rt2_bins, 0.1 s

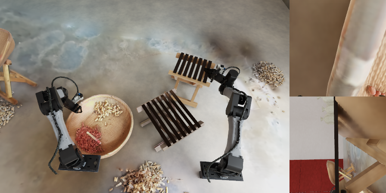R 667 -381 335, 66 75 -3, -2 -2 -100, 5. L 404 584 89, 5 -16 -99, -44 -89 12, 75. Camera -98 31 1202, 51 2 -86, 5 -100 1

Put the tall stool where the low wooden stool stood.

0 128 128 128 127 129 127 255 128 128 128 128 128 128 50
